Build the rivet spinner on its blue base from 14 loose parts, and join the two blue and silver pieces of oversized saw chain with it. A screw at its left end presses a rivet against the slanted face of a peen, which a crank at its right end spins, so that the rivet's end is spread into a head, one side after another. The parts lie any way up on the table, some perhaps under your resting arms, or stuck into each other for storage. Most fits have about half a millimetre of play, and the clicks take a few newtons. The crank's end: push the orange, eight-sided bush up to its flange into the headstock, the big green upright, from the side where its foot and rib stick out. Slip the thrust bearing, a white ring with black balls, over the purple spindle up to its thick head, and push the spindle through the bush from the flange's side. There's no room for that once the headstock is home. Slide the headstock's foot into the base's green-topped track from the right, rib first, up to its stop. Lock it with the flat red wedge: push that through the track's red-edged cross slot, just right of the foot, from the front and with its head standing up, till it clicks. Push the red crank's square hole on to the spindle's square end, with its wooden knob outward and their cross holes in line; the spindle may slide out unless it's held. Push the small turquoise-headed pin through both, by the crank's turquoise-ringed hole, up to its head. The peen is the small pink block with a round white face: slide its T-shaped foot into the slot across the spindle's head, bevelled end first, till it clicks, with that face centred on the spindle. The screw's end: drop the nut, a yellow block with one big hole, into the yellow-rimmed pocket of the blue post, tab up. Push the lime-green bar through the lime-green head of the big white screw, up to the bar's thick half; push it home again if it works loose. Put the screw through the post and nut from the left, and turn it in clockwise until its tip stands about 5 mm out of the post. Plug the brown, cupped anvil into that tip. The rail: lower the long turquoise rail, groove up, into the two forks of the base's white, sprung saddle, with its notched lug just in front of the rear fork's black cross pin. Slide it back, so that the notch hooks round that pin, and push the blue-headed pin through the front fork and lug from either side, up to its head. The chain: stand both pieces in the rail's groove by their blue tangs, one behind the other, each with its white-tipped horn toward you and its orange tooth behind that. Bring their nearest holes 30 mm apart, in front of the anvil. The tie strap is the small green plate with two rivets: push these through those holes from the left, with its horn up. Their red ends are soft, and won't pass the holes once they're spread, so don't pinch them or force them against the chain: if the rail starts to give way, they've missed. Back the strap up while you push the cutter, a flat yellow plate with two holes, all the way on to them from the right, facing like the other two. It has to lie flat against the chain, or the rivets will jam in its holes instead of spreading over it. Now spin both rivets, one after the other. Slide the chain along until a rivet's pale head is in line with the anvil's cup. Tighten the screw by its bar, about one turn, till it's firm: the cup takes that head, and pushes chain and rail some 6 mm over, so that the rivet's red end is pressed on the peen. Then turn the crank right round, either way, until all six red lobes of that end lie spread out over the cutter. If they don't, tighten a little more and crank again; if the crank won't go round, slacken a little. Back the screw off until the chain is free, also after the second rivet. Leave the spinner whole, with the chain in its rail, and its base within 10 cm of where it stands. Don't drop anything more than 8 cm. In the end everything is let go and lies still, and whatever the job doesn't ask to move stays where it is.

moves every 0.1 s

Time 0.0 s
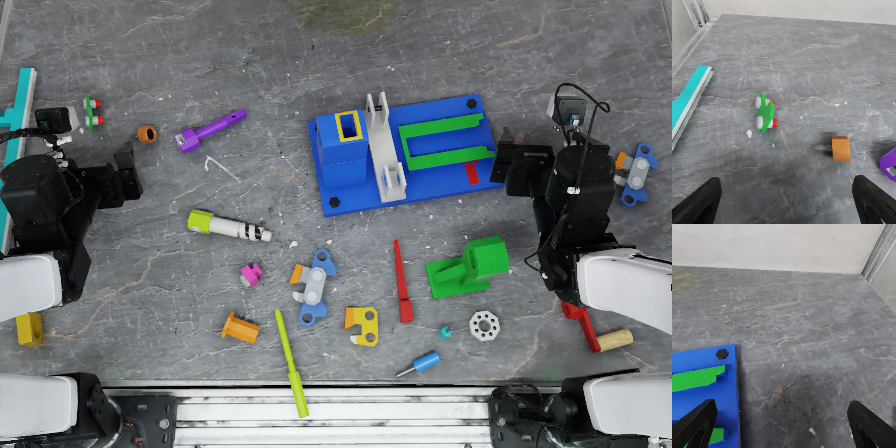C571 R565688345510543590599493492095 L408694345494552585600498509095

R500478499 L500480499
R500455497 L500460498
R503436494499500500466 L499441496501500500465
R505430491498500501466 L498435494501500500465
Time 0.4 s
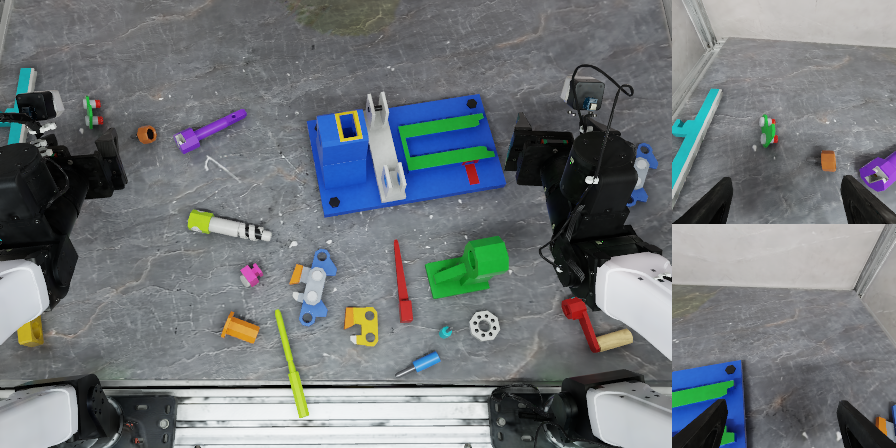C571 R565672345509539591600494492071 L408679345494547588600498508070

R510454481485499501481 L497453484489501499482
R513479473473498501500 L495471476477501499500
R516492467466498502500 L494480470470502499500
R515495461464496503500 L496483464468504499500
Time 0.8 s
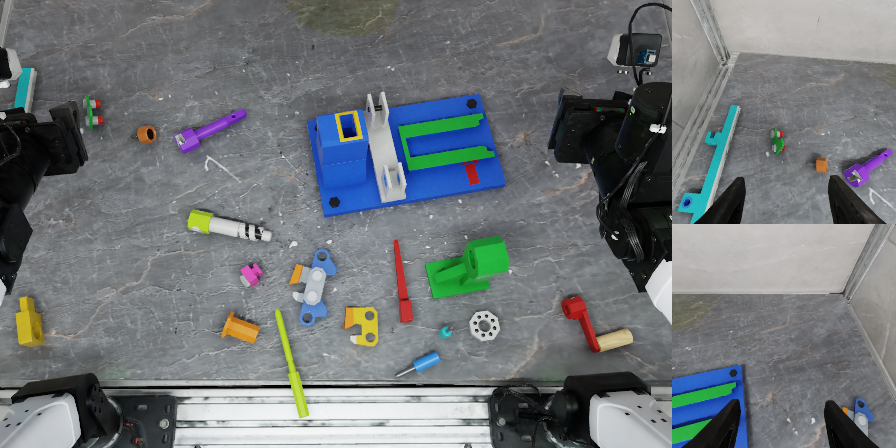C571 R570656342509553584600495492061 L405661342493556583600499510061

R515494456465496503500 L497485458467505499500
R514491453465495503500 L498484455467506498500
R512490453466494504500 L498481455467506498500
R512491454465494504500 L499482455467506498500
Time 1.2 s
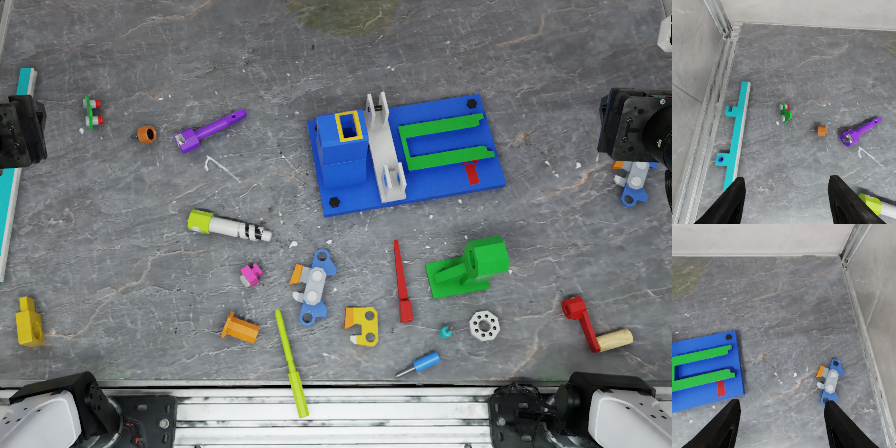C571 R577647332507574567600497494061 L402649334494574567600501507061

R511491453465494505500 L500483454467506497500
R510489452465494505500 L500481452467506497500
R503495460474494505500 L502491461474505497500
R497503468482495504500 L505501470482504497500
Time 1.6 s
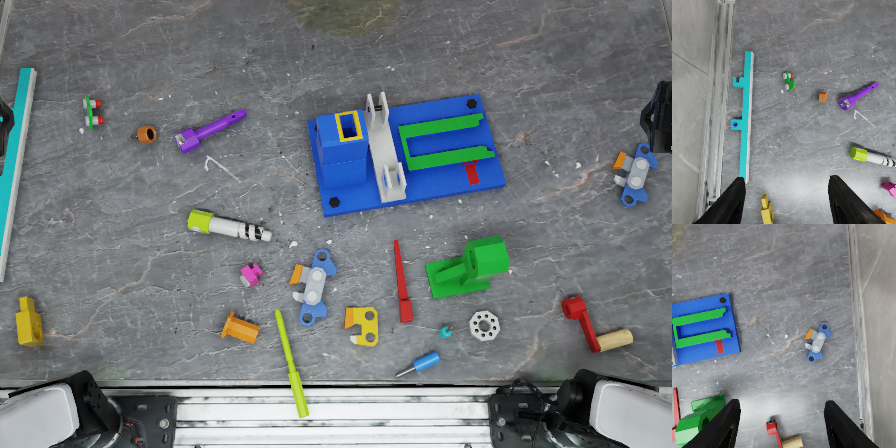C571 R582642324503589546600499496061 L400641326496587548600502504061

R492508476488495503500 L507510476487503497500
R493505485493496502500 L504507485492502498500
R496501492496497501500 L503503492496502499500
R497499495498498501500 L502502495497502499500
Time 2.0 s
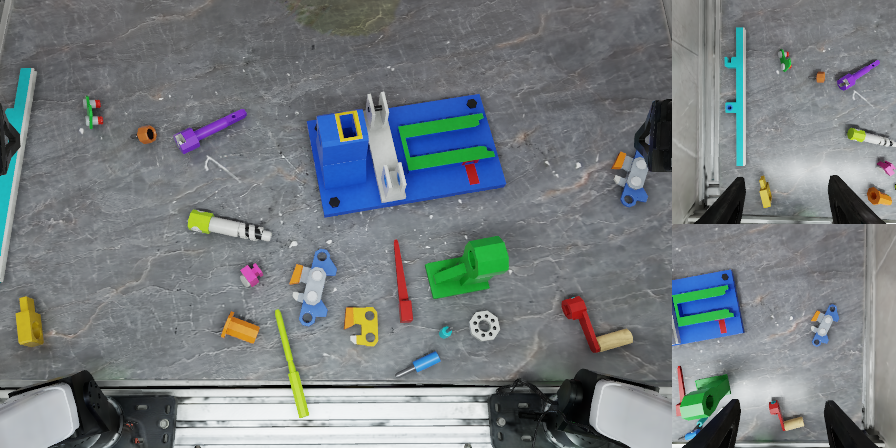C571 R581643320500592539600501499061 L401643322498591541600501502061

R498499497 L501501497
R499498499
L500498500
L500497501
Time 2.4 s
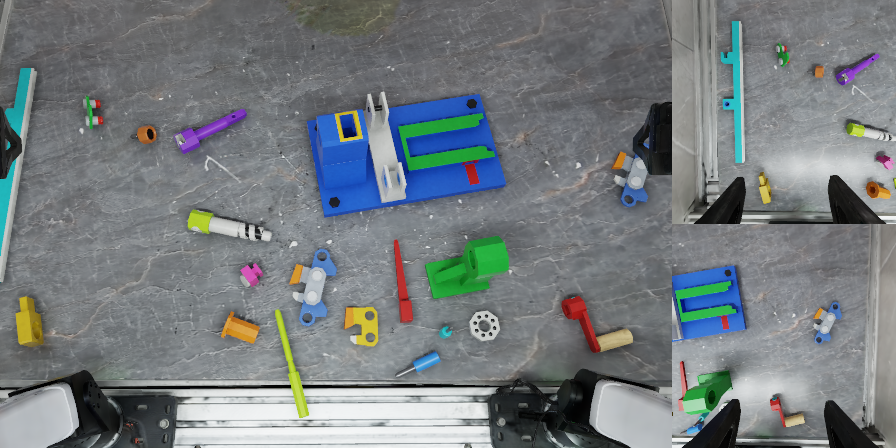C571 R580643319499592539600501500061 L402643321499592539600500501061

L500498501
hold
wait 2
R491509493503499500500
R481517486505498501500
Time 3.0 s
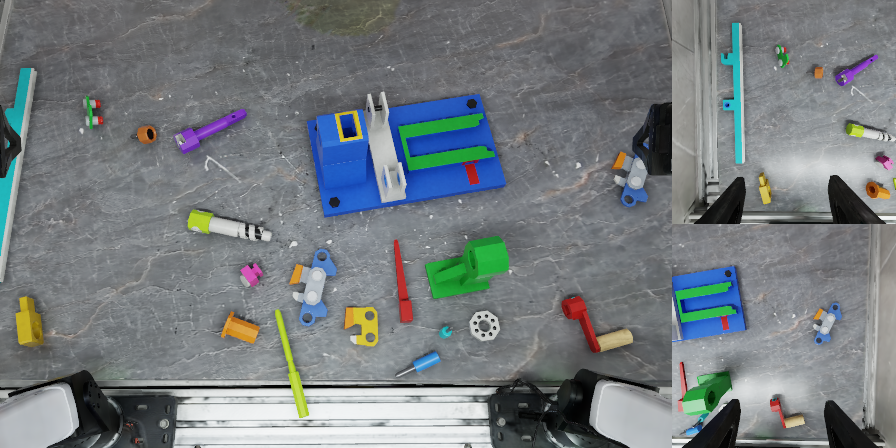C571 R580645318499592539600501500061 L402643321499592540600500501061

R476522481507497501500
R473519481510497501500
R473518484512498501500
R475519487511499501500
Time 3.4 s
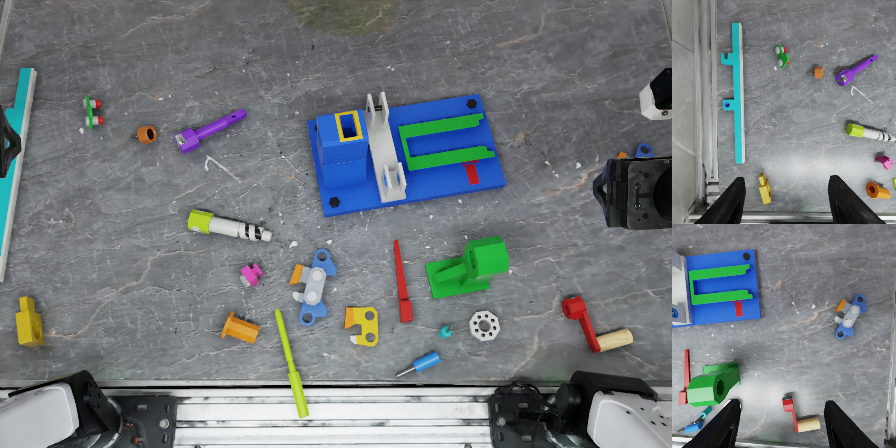C571 R570653309494589544600503507061 L402643321499592540600500501061

R476520487510500501500
R477521488511501501500
R479521488510501501500
R480521487510502501500
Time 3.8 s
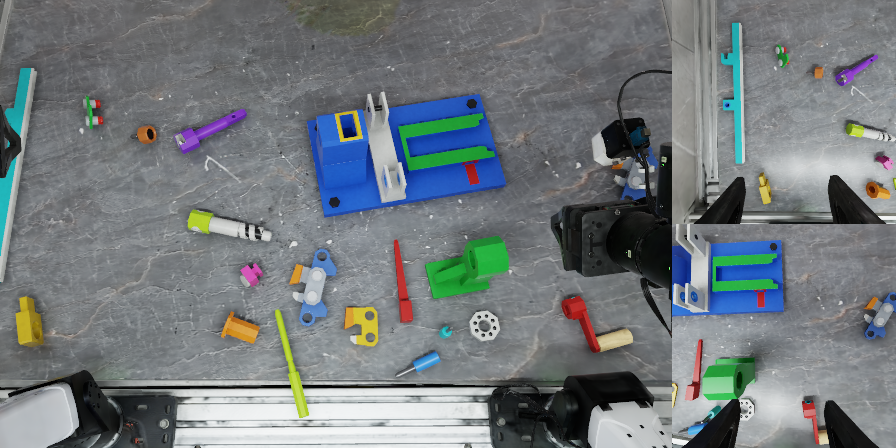C571 R561660303490586550599504514061 L402643321499592540600500501061

R480521488511503501500
R481521489510503501500
R481521488511504501500
R483519489511506501500
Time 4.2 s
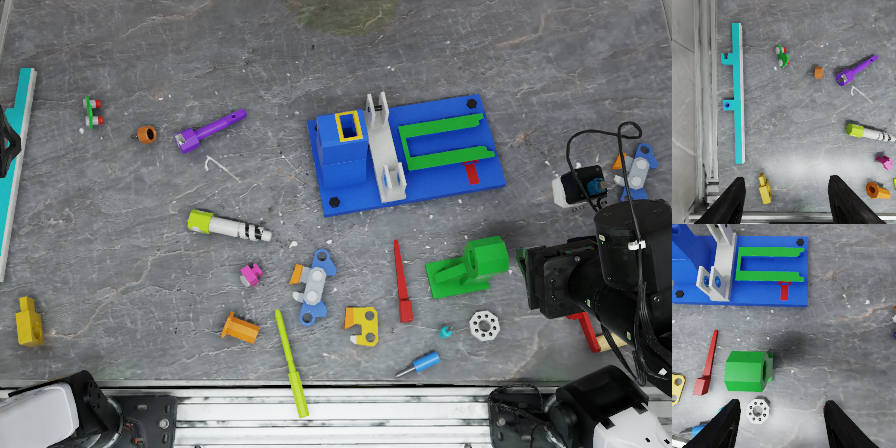C571 R552667295485581557598503522061 L402643321499592540600500501061

R485520490510506501500
R495512497509509501500
R498508501509511502500
R498506502509510502500
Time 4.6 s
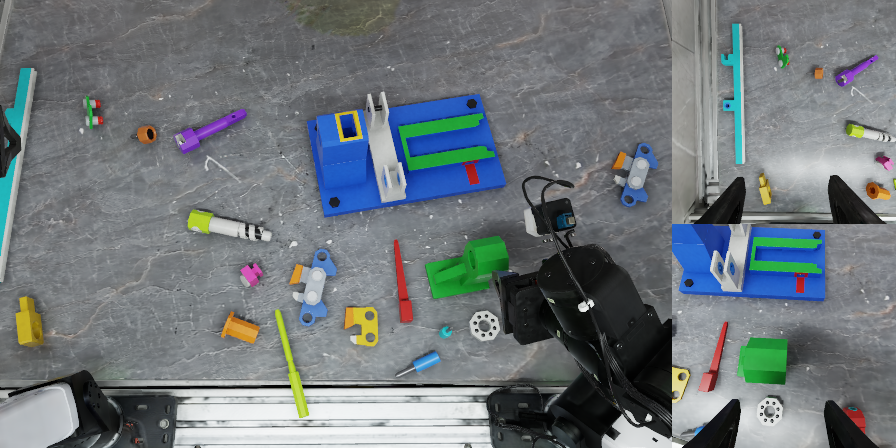C571 R547672291484579560597502523061 L402643321499592540600500501061

R495509499509508502500
R497508500508508502500
R499505502508508502500
R501503503508508503500
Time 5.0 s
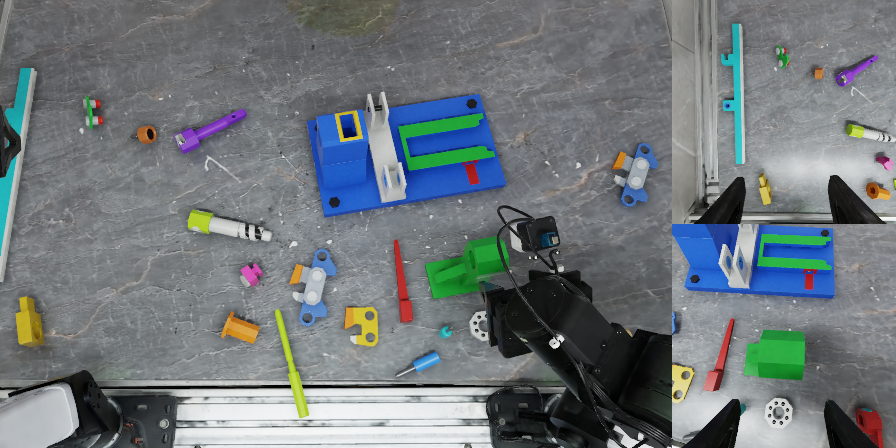C571 R544675289484576562597502523061 L402643321499592540600500501061

R500504503507507502500
R500505502507506502500
R500504502506506502500
R501504503506505501500
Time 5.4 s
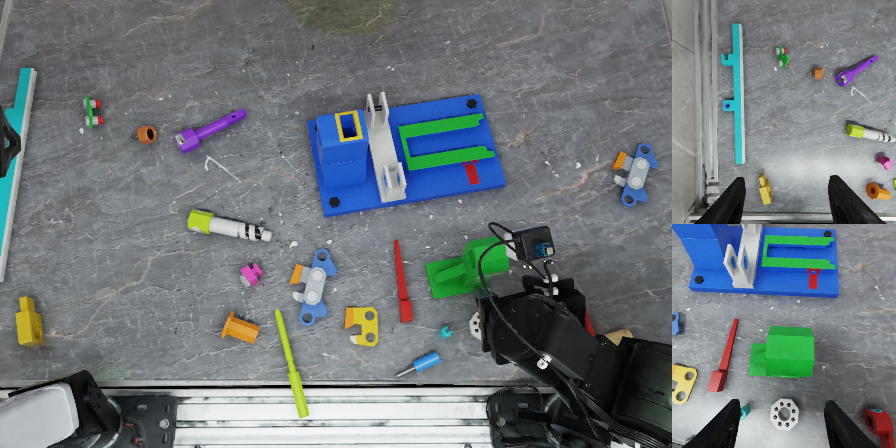C571 R542677288483575564597503523061 L402643321499592540600500501061

R502502504505505501500
R504502505505505500500
R504501505504505500500
R504502505504504499500
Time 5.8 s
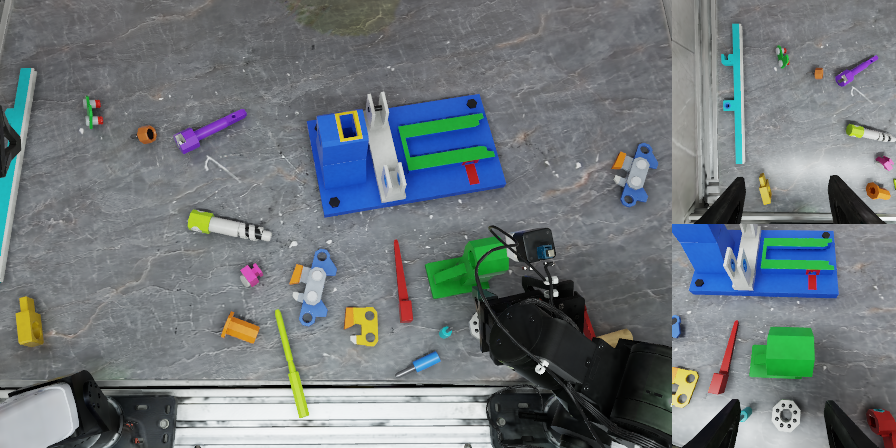C571 R542677288483574565598503521061 L402643321499592540600500501061

R503502505504504499500
R503502504503503499500
R502500503503502500500
R501499502
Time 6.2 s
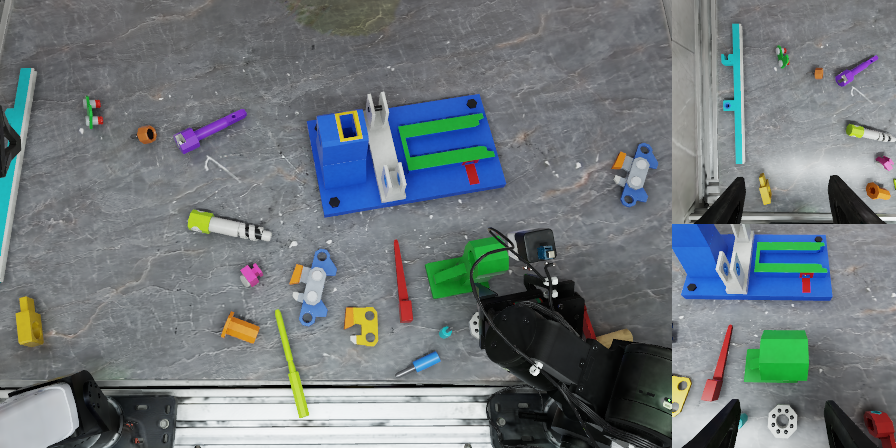C571 R543677289486572568598502518061 L402643321499592540600500501061

hold
hold
hold
hold
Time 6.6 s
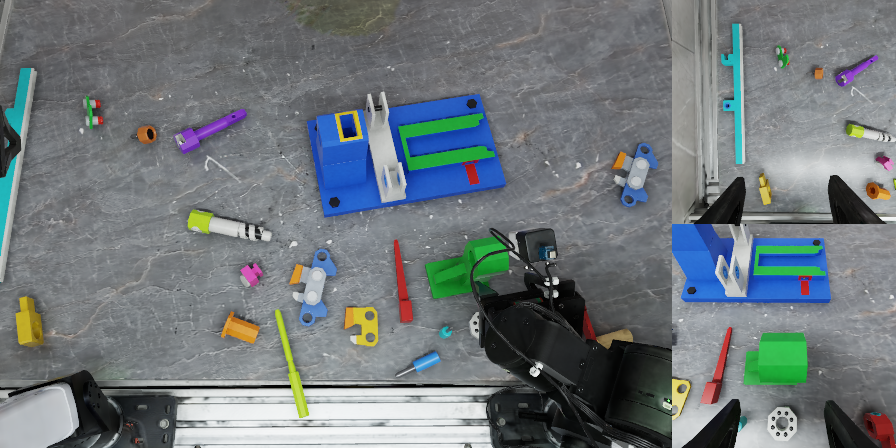C571 R543677289486571569598502518061 L402643321499592540600500501061

hold
hold
hold
R499507506
R499511511499500499500
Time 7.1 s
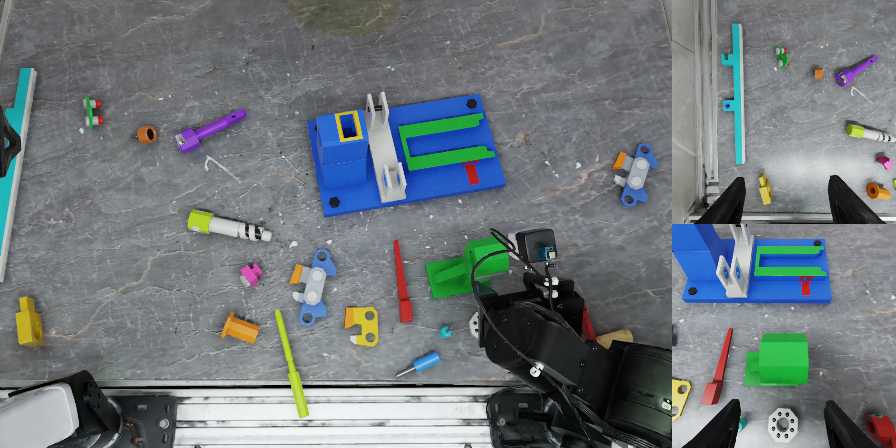C571 R543678290487571569599502517061 L402643321499592540600500501061

R498514514
R494509511
R491508509499496500500
R490507508499495500500
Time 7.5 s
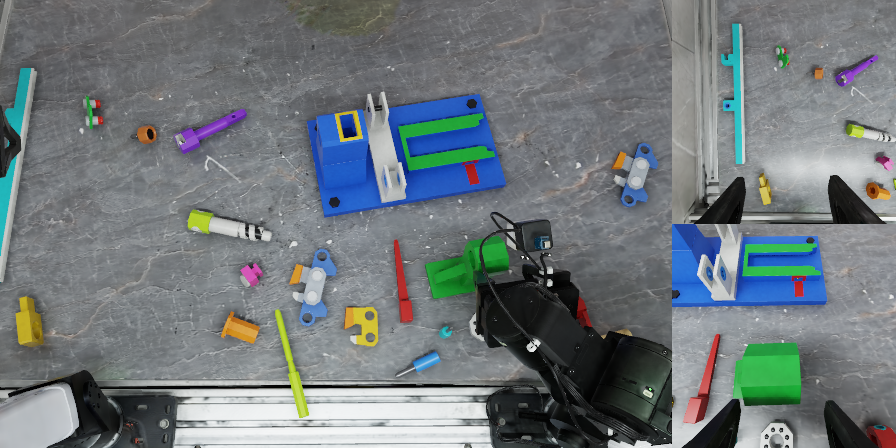C571 R544681294489571569599501515061 L402643321499592540600500501061

R492507507499496500500
R493507507499496500500
R493506507499497501500
R493506506499497501500
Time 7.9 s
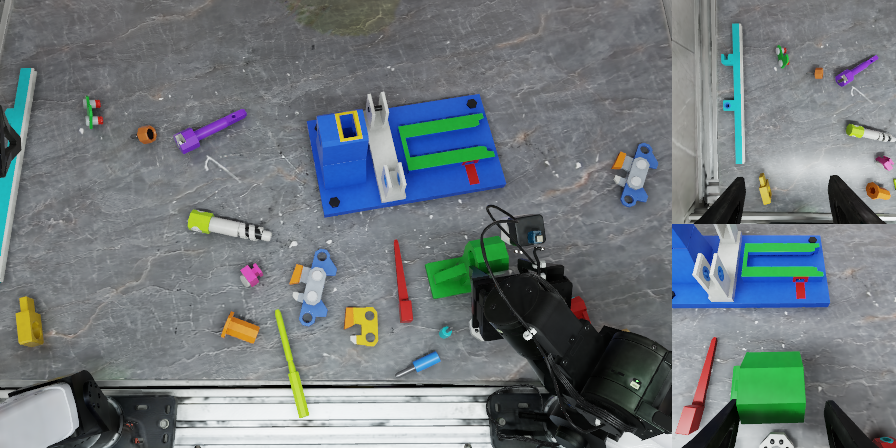C571 R543684296489571570599500515061 L402643321499592540600500501061

R493506505499497501500
R494504503499497501486
R495502502499497501486
R495501501499497501493
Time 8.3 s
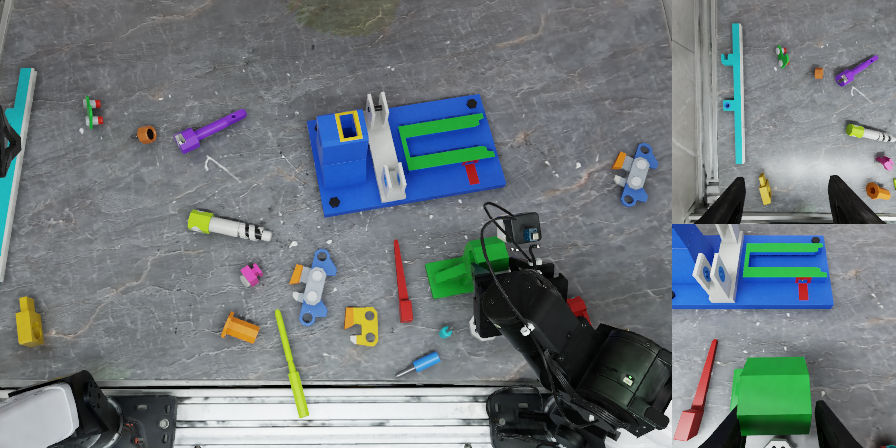C571 R543684297488571570599500516048 L402643321499592540600500501061

R496501501
R497502500
R497502500
R497502500498498500490
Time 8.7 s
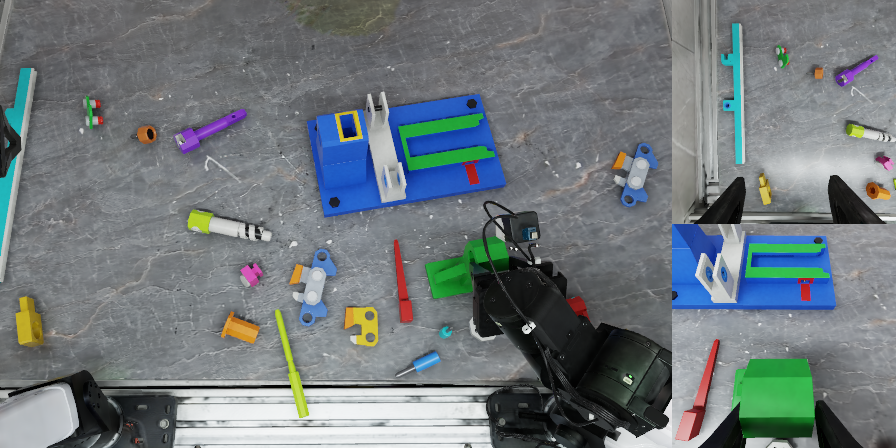C571 R542685297487571569598501518046 L402643321499592540600500501061

R498501500499499500490
R499500500499500500494
hold
hold
hold
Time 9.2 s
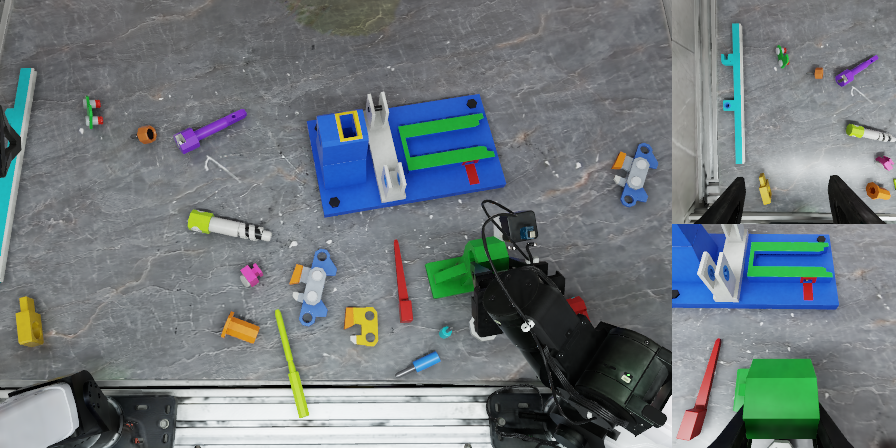C571 R542685297487571569598501518040 L402643321499592540600500501061

R500500500500500500460
R500500500500500500460
R500500499500500500461
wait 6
R502482502
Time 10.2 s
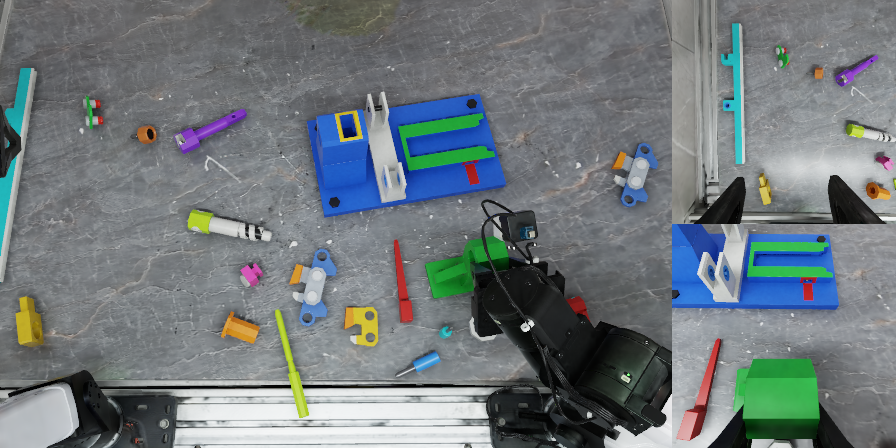C571 R542685297487571569598501518040 L402643321499592540600500501061

R504465505
R509458516
R511455530504500502490
R511457539507499503490
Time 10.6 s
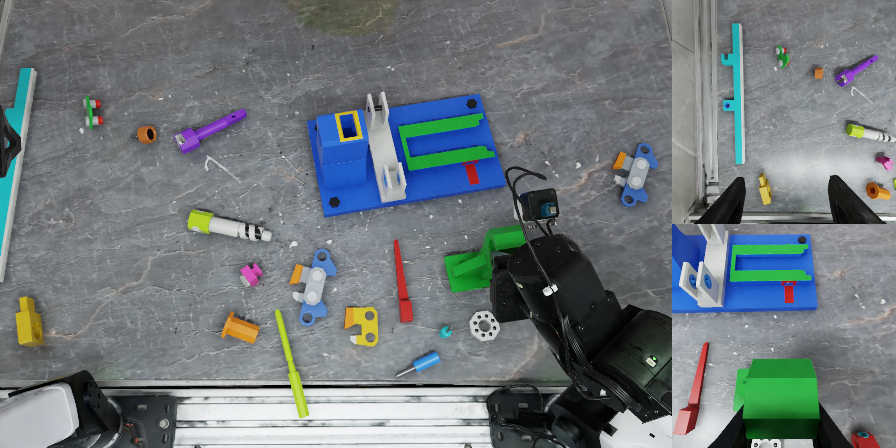C571 R548679300493576564599499513040 L402643321499592540600500501061

R509466543507495503490
R505470547509492504490
R504470553512492505490
R495467545515490505490
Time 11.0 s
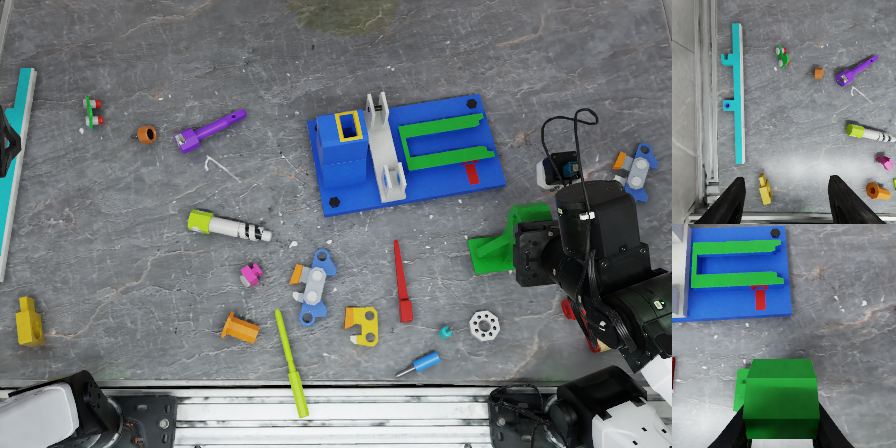C571 R556680308496582557599498510040 L402643321499592540600500501061

R496463549517491505490
R500460554519492505490
R506462561518494505490
R504463552518495503490
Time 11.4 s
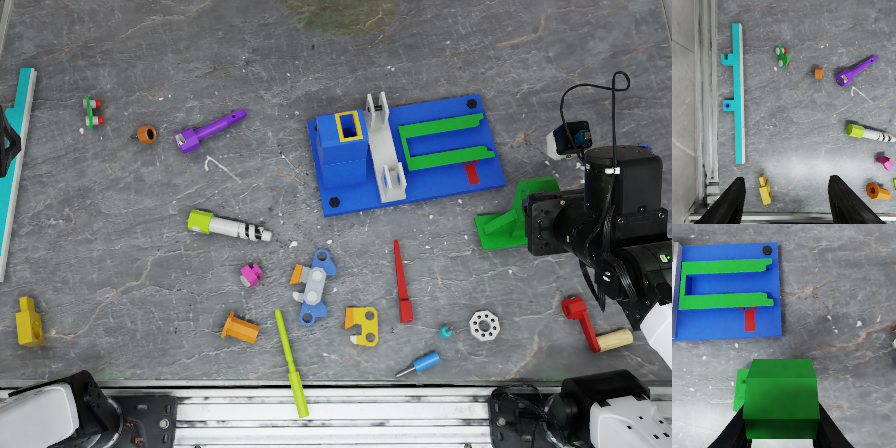C571 R560680317493582557599500511040 L402643321499592540600500501061

R503463552518494503490
R505462555518493503490
R510463562517494503490
R508463552518495501490
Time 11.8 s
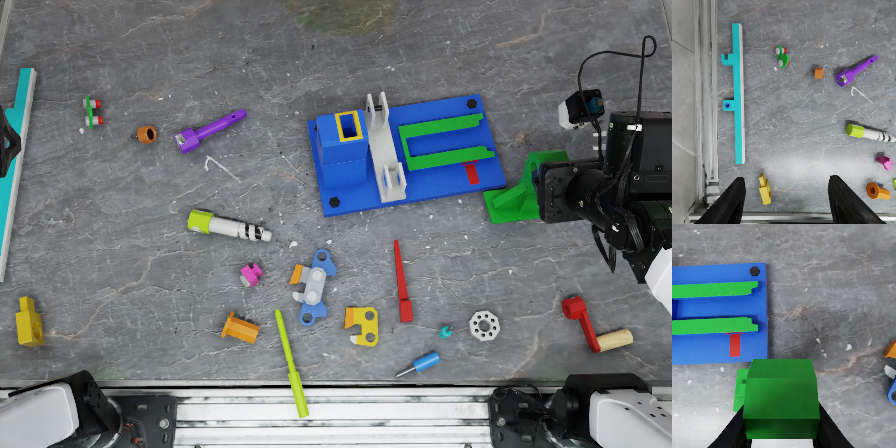C571 R564680327491582557599502512040 L402643321499592540600500501061

R507465552518495501490
R508468553518495501490
R513473560517495502490
R514479559517496501490
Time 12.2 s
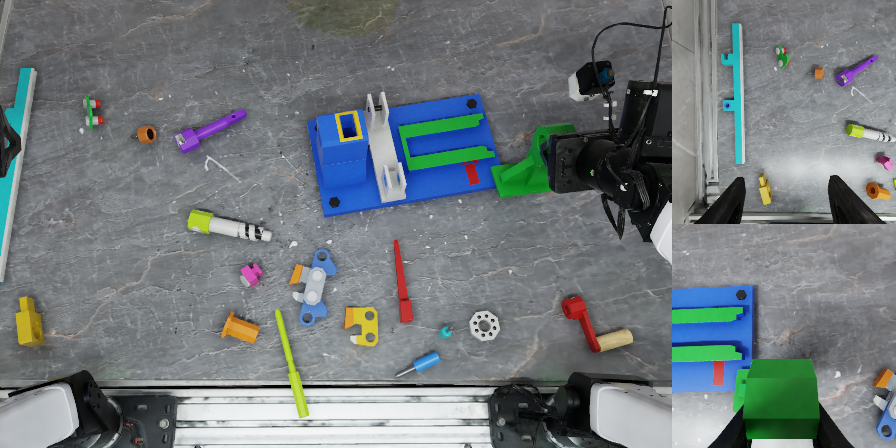C571 R569681338490581558599503513040 L402643321499592540600500501061

R510484553517496500490
R506488544515496499490
R504491536513496499490
R504493530511496499490
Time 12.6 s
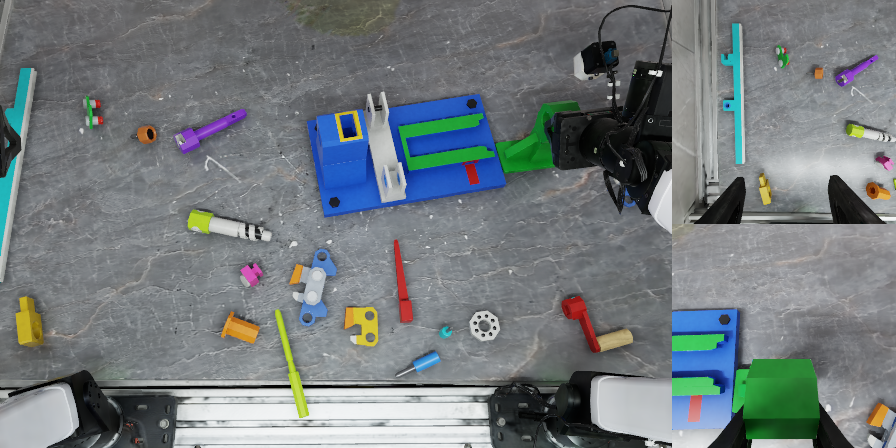C571 R571684346489578562599503514040 L402643321499592540600500501061

R502487526511496499490
R498484522511497500490
R493484517509498500490
R490485515509498500490
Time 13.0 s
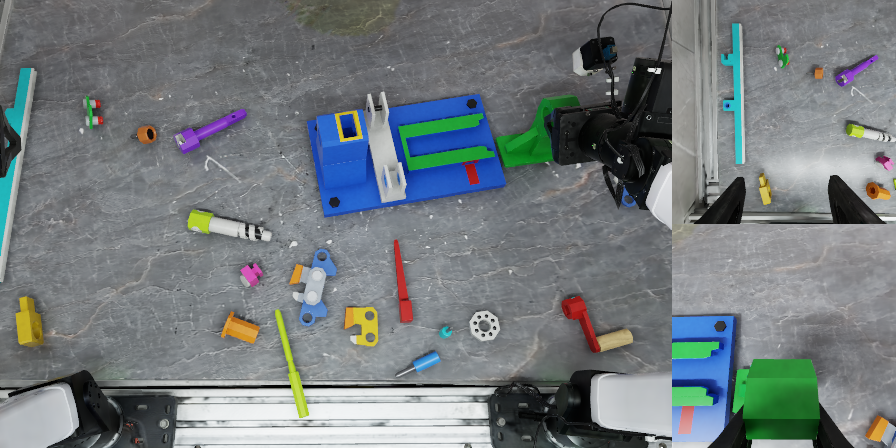C571 R572684349489577563599502515040 L402643321499592540600500501061

R490485514509498500490
R487485514509498501490
R487486513509499501490
R491486513509499501490
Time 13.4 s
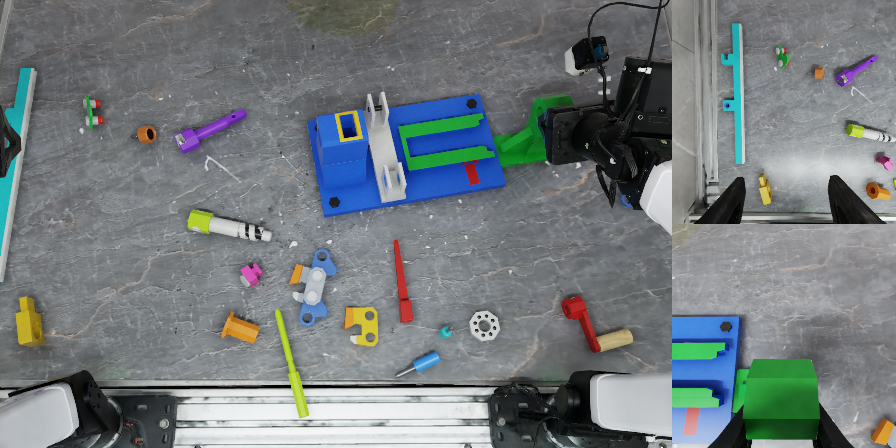C571 R570684349489577563599501516040 L402643321499592540600500501061

R493486513508500501490
R494486512508499502490
R494486512508499502490
R493486512508499502490
R494486512508499502490
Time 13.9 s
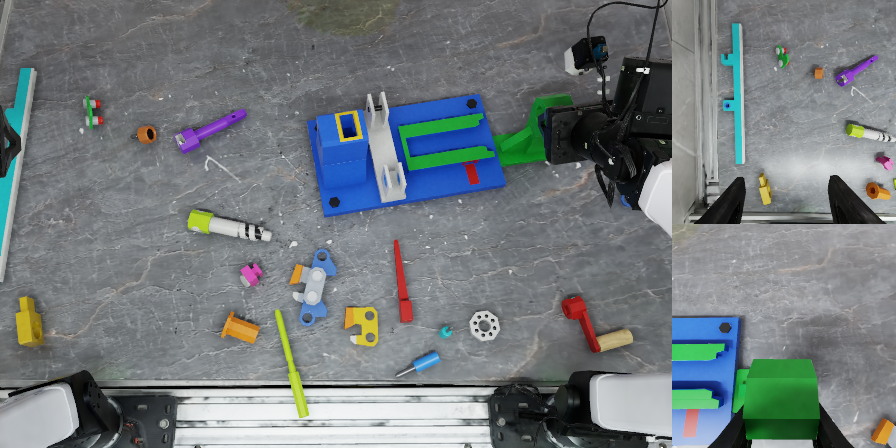C571 R570684349490577563599501515040 L402643321499592540600500501061

R494486512508499501490
R494486511508498502490
R495487510507498502490
R495490507505498502490
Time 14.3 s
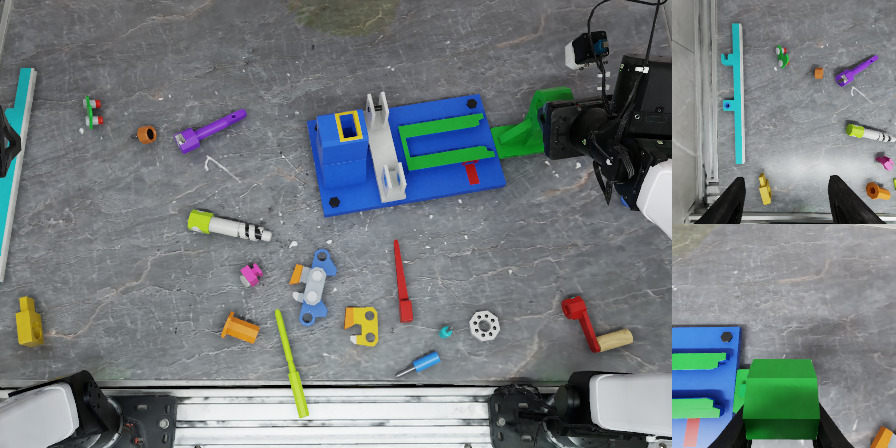C571 R569682351490574567599500515040 L402643321499592540600500501061

R496493505504498501490
R496495502
R497496501
R499498499
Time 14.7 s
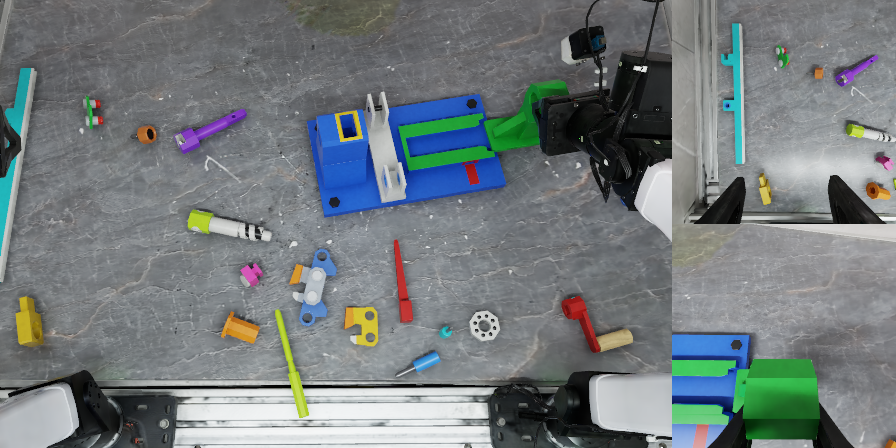C571 R567681352486572568598502518040 L402643321499592540600500501061

R505500499
R507500499499502498490
R507500499499502498490
R507500499499502498490
R505500499
R504500499
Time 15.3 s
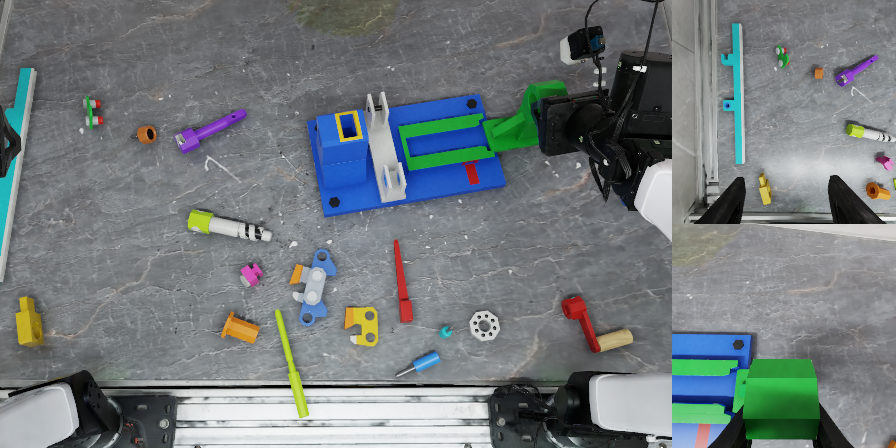C571 R567681352486572568598502518040 L402643321499592540600500501061

R503500499
R503499499
R502498500
R502498500
R502498500
R504497500501501499490
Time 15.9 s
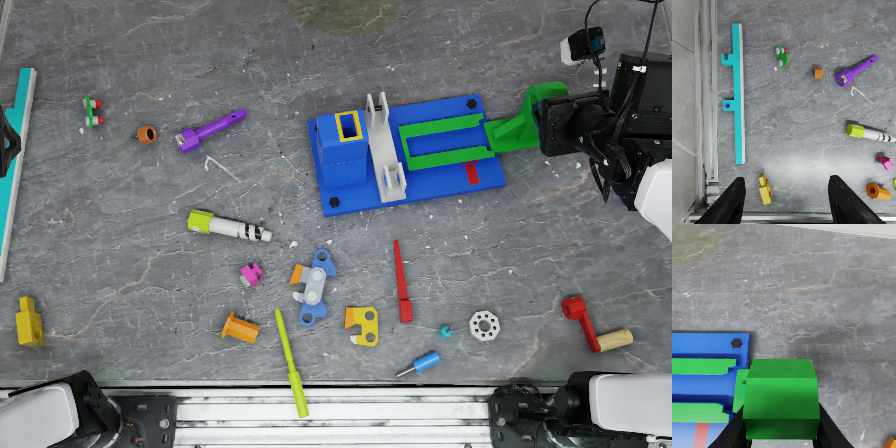C571 R567681352487572568598502518040 L402643321499592540600500501061

R507495500503502499490
R506496501503501499490
R503496501
R499498501
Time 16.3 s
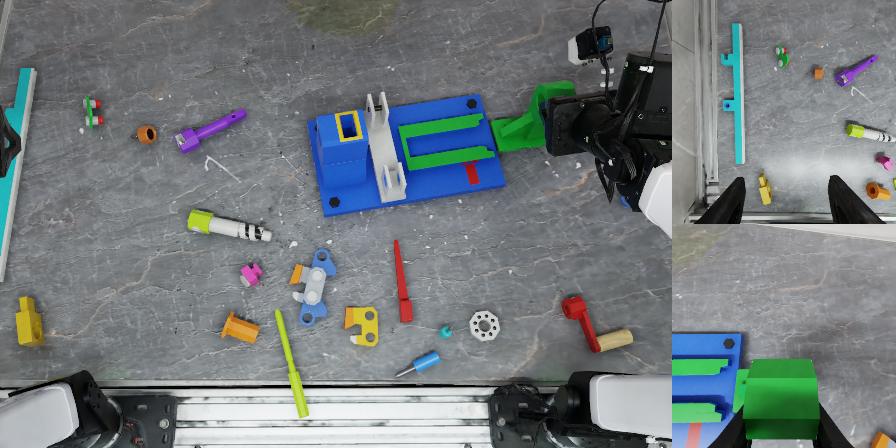C571 R569681352489572569599500516040 L402643321499592540600500501061

R498499501
R498499501
R498499501
R498499501
R498498501
R498497502
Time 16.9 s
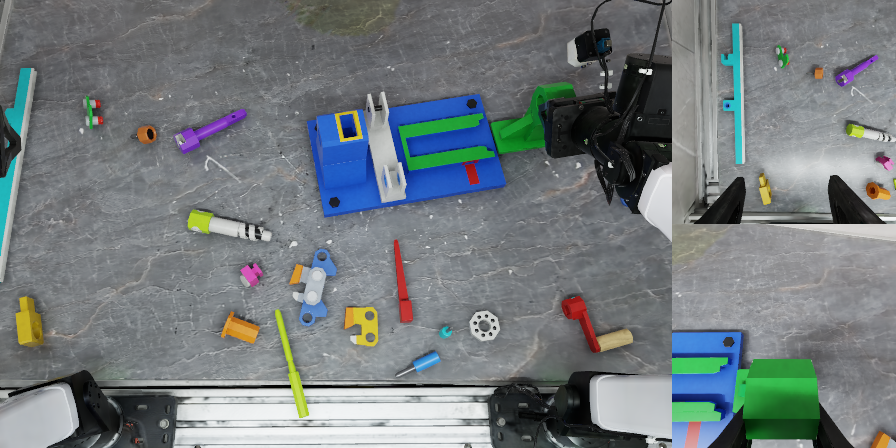C571 R569681352489572569599500516040 L402643321499592540600500501061

R498497502
R498498502
R498499501
hold
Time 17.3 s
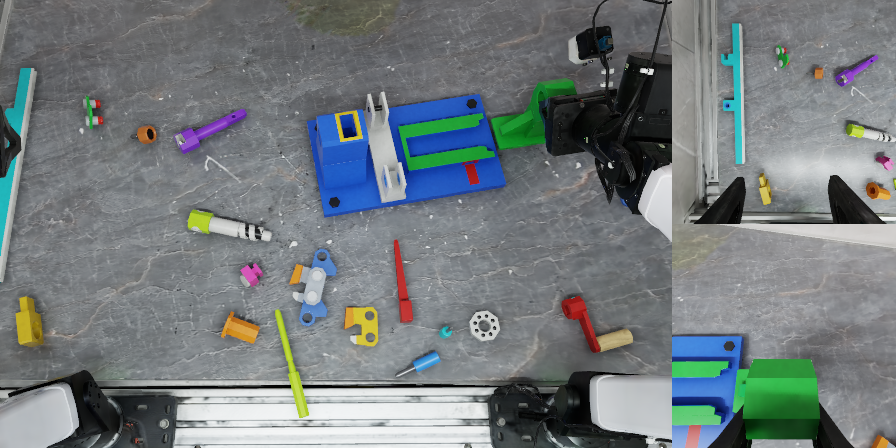C571 R569680352489570570599500516040 L402643321499592540600500501061

hold
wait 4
R498501500
R496501500499499501490
R497501500
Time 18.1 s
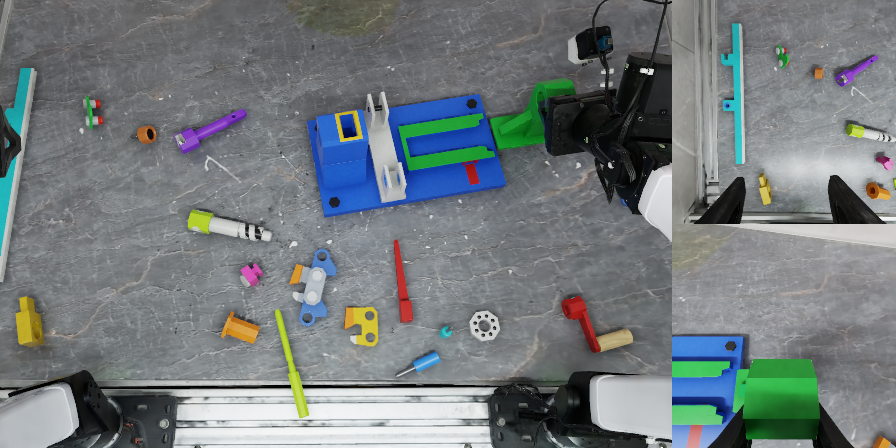C571 R569680352488570570599500517040 L402643321499592540600500501061

R498501500
R498501500
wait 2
R496503499
R494505499
R493505499
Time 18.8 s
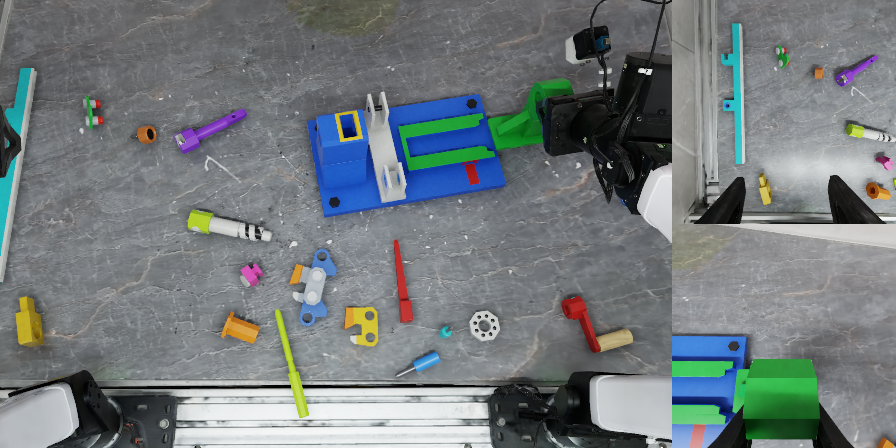C571 R568680352487570570598500518040 L402643321499592540600500501061

R492505498
R492505498
R494505497
R494505497
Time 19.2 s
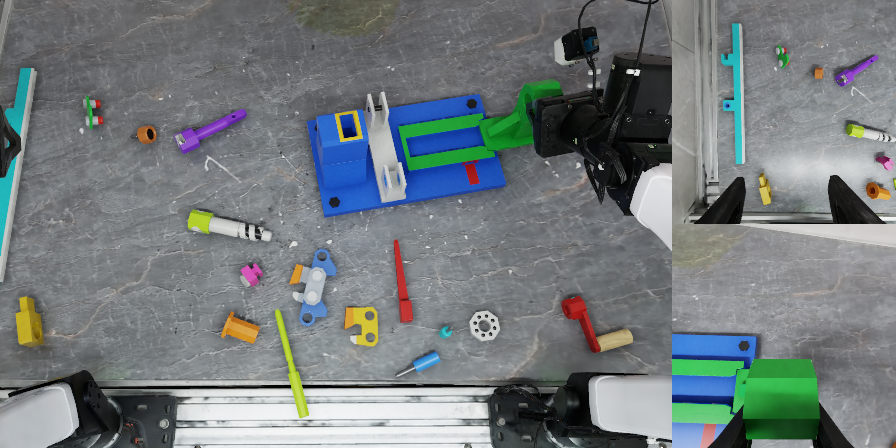C571 R565680352486571569598501520040 L402643321499592540600500501061

R495504497500503500490
R494503498
R494502498
R494501497
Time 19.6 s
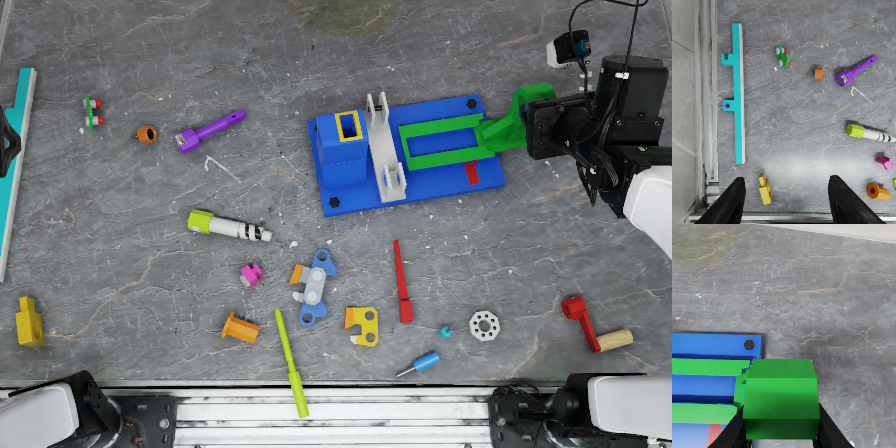C571 R562681351485571569598501519040 L402643321499592540600500501061

R494500498
R494500497
R493500497
R494500497
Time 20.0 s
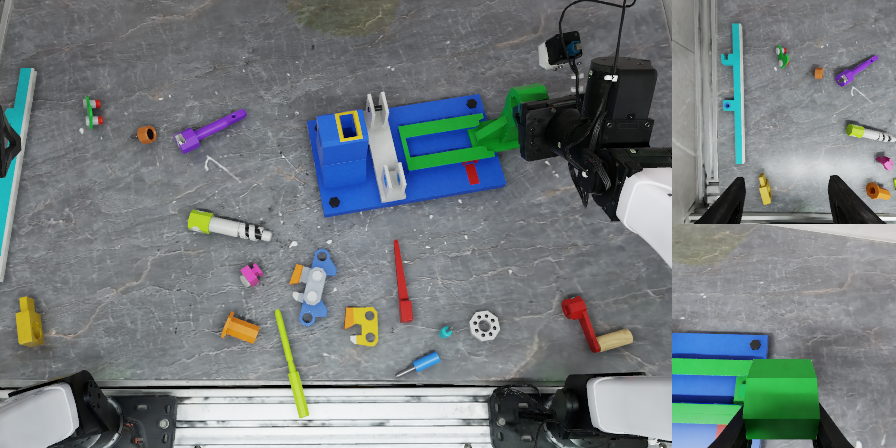C571 R560681351486571569598501520040 L402643321499592540600500501061

R493500497
R493500497
R493500497
R493500497
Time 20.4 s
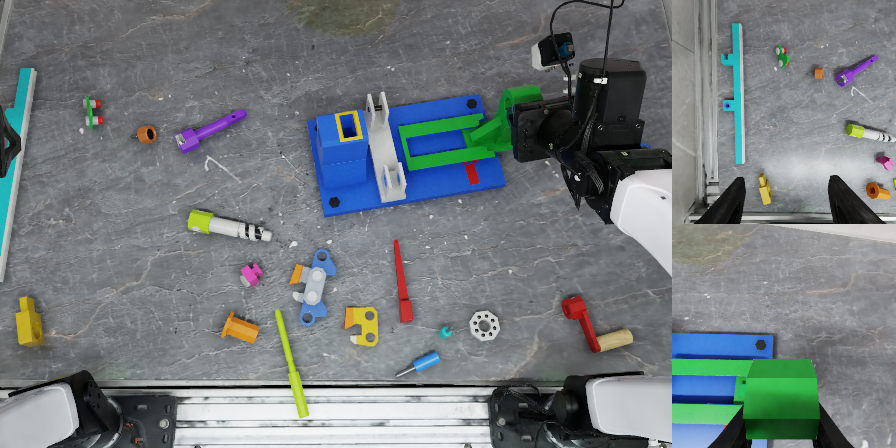C571 R558681351486571569598500519040 L402643321499592540600500501061

R492500497
R492501497
R490501497
R488501497
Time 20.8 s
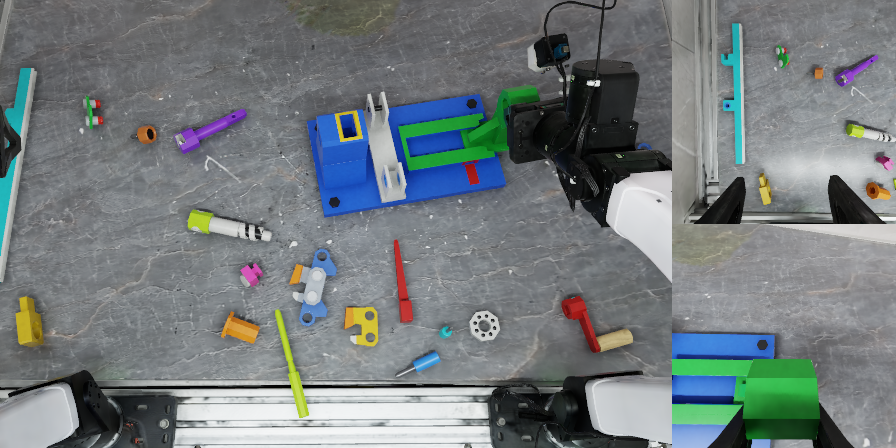C571 R557681350488571570598499518040 L402643321499592540600500501061

R487501497
R500500500500500500490
hold
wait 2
L507507495500508500500
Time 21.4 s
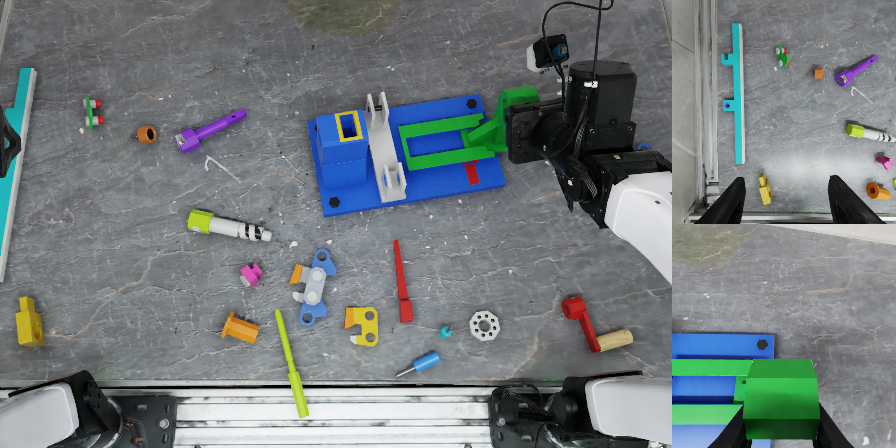C571 R557681350489571570598498517040 L402643321499592540600501500061

L515515490500515500500
R499501500500500500523 L522520486500522500500
R499501500500500500523 L526520487501526500500
R499501500500500500521 L527518490502529500500
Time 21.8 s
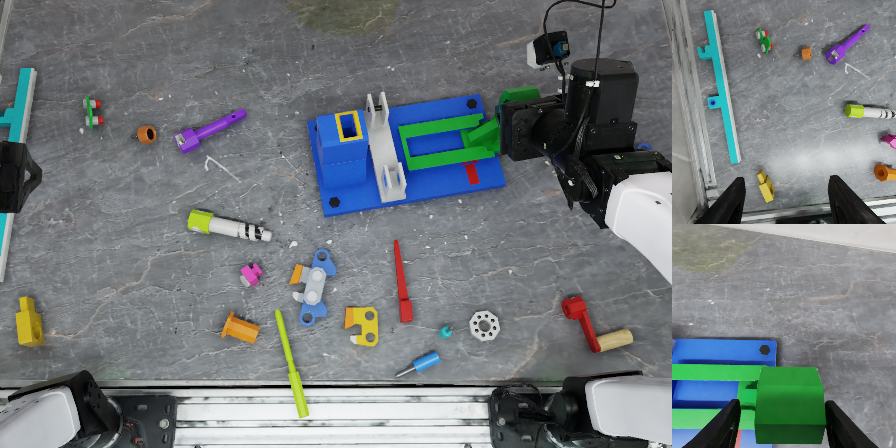C571 R556679351487568572598499518061 L406650315505593537599501484061

R502506497 L529519491502530500500
R504503487495501498500 L529520491502531500500
R506496479495501498500 L529520490502531499500
R507489472496501498500 L529520489503530499500
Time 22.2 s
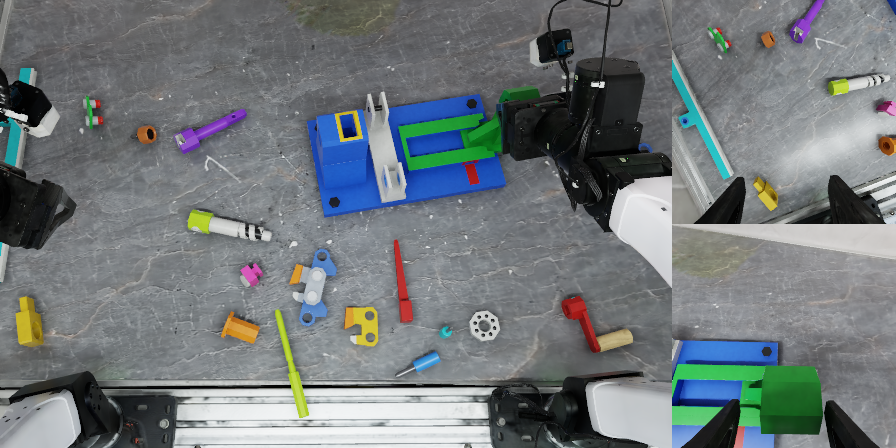C571 R556675350487567573598499519062 L413658310514593533591501458061

R508487469495502498500 L529519488503530499500
R507501474493502498500 L530519488502530499500
R506516480490502498500 L530519488502530499500
R506524486490502498500 L529520488502530498500
